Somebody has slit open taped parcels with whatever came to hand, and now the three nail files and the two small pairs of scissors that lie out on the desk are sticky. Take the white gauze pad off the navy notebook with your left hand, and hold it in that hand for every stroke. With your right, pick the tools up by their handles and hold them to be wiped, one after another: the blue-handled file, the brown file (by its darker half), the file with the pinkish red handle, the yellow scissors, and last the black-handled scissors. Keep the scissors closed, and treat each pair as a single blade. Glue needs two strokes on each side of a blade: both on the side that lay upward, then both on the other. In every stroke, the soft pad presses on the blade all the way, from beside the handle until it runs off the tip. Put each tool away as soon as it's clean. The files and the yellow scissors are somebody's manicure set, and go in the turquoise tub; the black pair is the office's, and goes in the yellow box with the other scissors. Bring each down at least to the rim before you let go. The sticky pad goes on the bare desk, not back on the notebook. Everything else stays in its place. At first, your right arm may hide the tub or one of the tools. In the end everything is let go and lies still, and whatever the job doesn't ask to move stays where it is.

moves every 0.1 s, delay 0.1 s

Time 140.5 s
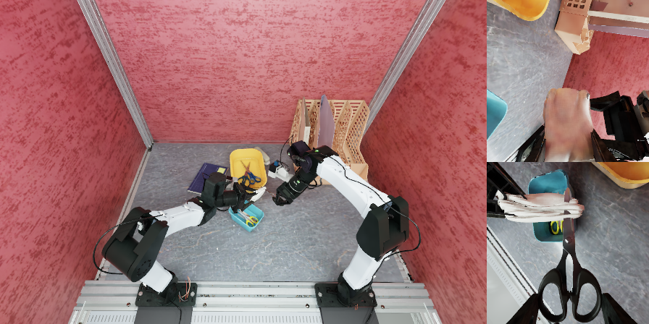C549 R536671357459591491562535570057 L516674361589533531523408530037

R501501499 L488493517503504499490
R502501498 L489506511503504499490
R502501498 L490520503503504499490
L507523487502505500490
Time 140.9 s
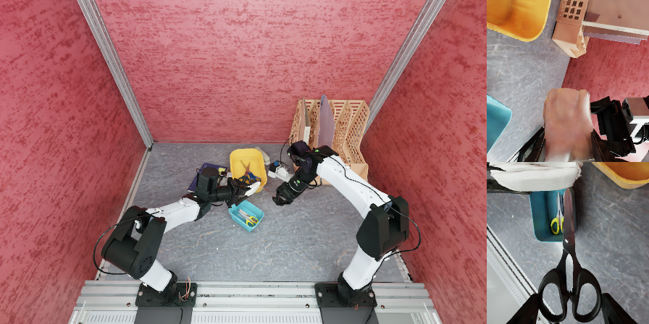C549 R537671356459591491562535570057 L511673366590531532522407528037

L521520475500505501490
L532508472501504501490
L538501472
L534500475
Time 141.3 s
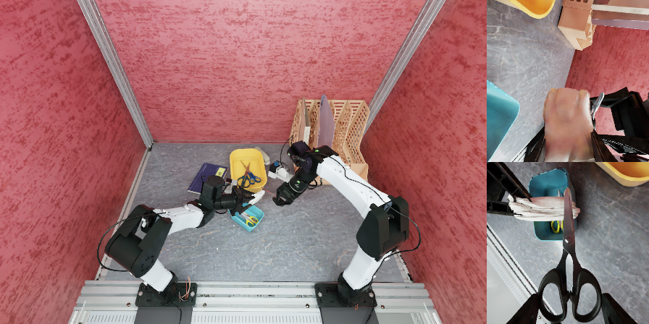C549 R537671356460591490563535570057 L519678356591532526525407526037

L531499478500496500490
L522490490500496499490
L513481502500495499490
L506477510501496499490
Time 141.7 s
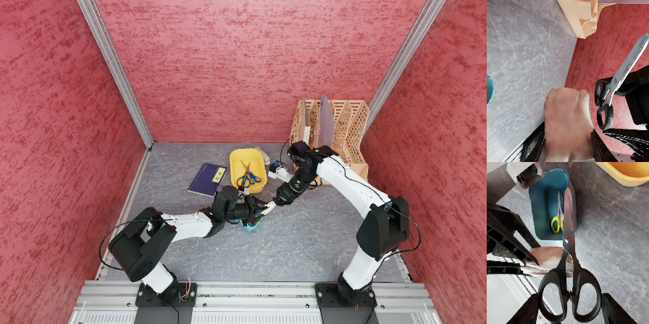C549 R537671356460591490563535570057 L527678349591532525526407526037

L505475513501497499490
L498483513
L491489516
L486489519
